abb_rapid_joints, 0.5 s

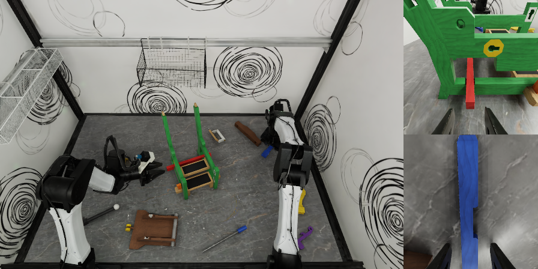R joints -8 148 131 -62 8 32, 536 -399 17, 18 -16 -97, -65 -76 0, 44. L joints -8 118 43 43 57 27, 386 110 59, 35 -90 -27, -93 -36 0, 37. Camera -125 -53 897, 64 -1 -77, -1 -100 1
T_ROB_R: MoveAbsJ [-8.3,148.1,130.8,-61.6,7.8,31.7], vmax, fine, tool0;
T_ROB_R: g_MoveTo 44.4;
T_ROB_L: MoveAbsJ [-8.5,117.8,43.4,43.1,56.8,26.9], vmax, fine, tool0;
T_ROB_L: g_MoveTo 37.0;

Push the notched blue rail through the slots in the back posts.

T_ROB_R: MoveAbsJ [-8.3,148.1,130.8,-61.4,7.8,31.5], vmax, fine, tool0;
T_ROB_R: g_MoveTo 0.0;
T_ROB_L: g_MoveTo 38.0;
